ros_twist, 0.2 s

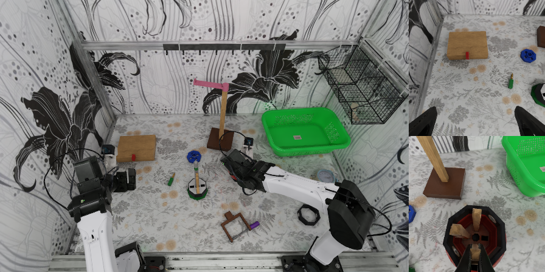R 342 -89 154, 75 -14 -64, -19 -98 -2, 10. L 245 357 240, 74 0 -67, 0 -100 0, 91. Camera -143 68 919, 63 0 -78, -1 -100 0

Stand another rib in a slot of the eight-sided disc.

right_twist: {linear: {x: -0.006, y: -0.020, z: -0.003}, angular: {x: -0.03, y: 0.01, z: 0.73}}
right_gripper: {position: 0.000}
left_twist: {linear: {x: 0.000, y: 0.000, z: 0.000}, angular: {x: 0.00, y: 0.00, z: 0.00}}
left_gripper: {position: 0.091}
